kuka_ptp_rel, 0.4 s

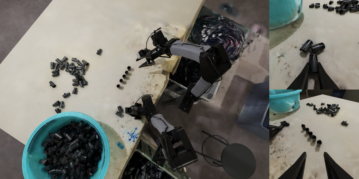R joints -22 106 64 -23 -55 -59, 413 -201 110, 54 67 -51, 78 -63 -1, 46. L joints -39 104 33 10 -50 -52, 326 102 16, 73 41 -55, 47 -88 -4, 22. Camera 288 80 848, 9 -15 -98, -87 -50 0

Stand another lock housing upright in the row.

R: GRIP(46.5)
L: PTP_REL {A1 2.89, A2 -0.94, A3 15.53, A4 -32.97, A5 11.57, A6 -12.39}
L: GRIP(10.3)
